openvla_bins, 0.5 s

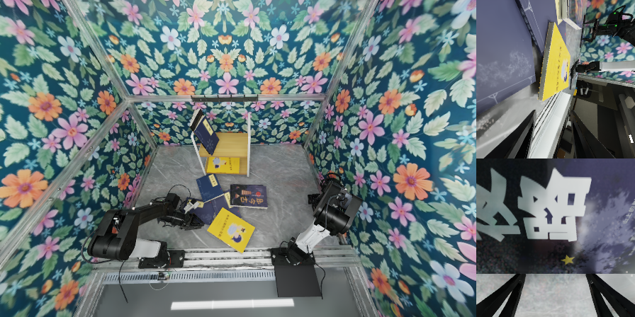R 422 293 894, -4 64 76, 4 77 -64, 89. L -189 334 794, 89 38 24, 42 -53 -73, 51. Camera 891, 0 -64 -77

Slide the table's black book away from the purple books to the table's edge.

113 121 118 129 127 128 239 128 127 129 129 128 128 138
